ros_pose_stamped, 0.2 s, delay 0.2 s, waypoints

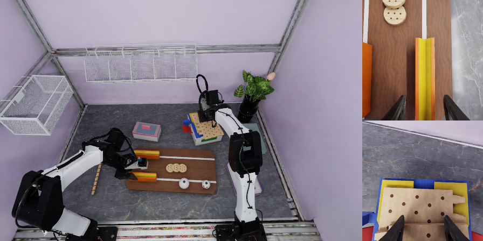R 553 -199 104, 57 15 -81, 25 -97 0, 52. L 241 142 75, -3 -48 -87, -100 8 0, 48. Camera -118 -63 881, 64 -1 -77, -2 -100 -1
right_pose: {position: {x: 0.5533, y: -0.1985, z: 0.1038}, orientation: {x: -0.943, y: -0.119, z: -0.308, w: 0.038}}
right_gripper: {position: 0.0518}
left_pose: {position: {x: 0.2407, y: 0.1418, z: 0.0747}, orientation: {x: 0.657, y: -0.711, z: 0.171, w: 0.182}}
left_gripper: {position: 0.0484}

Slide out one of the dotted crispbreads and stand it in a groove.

right_pose: {position: {x: 0.5277, y: -0.2047, z: 0.1022}, orientation: {x: -0.948, y: -0.120, z: -0.291, w: 0.040}}
right_gripper: {position: 0.0509}
left_pose: {position: {x: 0.2397, y: 0.1480, z: 0.1029}, orientation: {x: 0.656, y: -0.712, z: 0.174, w: 0.181}}
left_gripper: {position: 0.0496}
